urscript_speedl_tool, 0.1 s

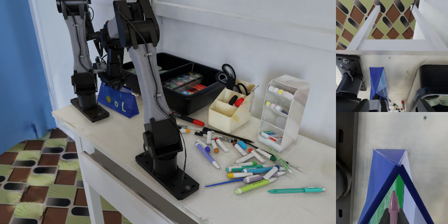R -210 482 984, -16 98 10, 66 3 75, 9. L -306 383 1140, 22 95 -23, 70 1 71, 59. Camera 530, 0 50 87, 100 0 0

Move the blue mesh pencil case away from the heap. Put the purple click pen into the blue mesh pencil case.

speedl(in_tool([0.003, 0.001, -0.006, -0.02, -0.02, -0.01]), a=5) # right
rq_move(181) # right
speedl(in_tool([0.000, 0.000, 0.000, 0.00, 0.00, 0.00]), a=5) # left
rq_move(88) # left
